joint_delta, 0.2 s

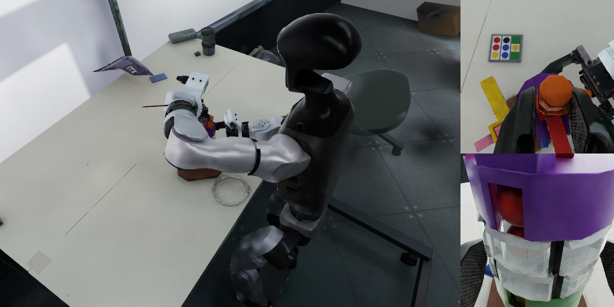R joints -12 -27 40 -11 22 0 -7, 292 8 131, 79 61 -8, 62 -79 1, 72. L joints -118 65 -105 -9 -89 25 -30, 295 9 245, 17 -68 -72, -98 -21 -3, 19. Camera -109 506 825, 34 -54 -77, -84 -53 0

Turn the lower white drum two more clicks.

R474468487534538473588489 L500500500500500500500488
